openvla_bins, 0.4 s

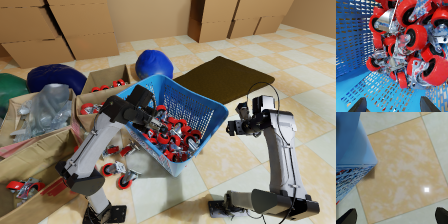R 341 89 656, -5 27 96, 100 -2 6, 92. L -77 46 630, 28 24 93, -47 88 -8, 64. Camera 833, 1 -68 -73

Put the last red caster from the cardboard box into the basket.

done
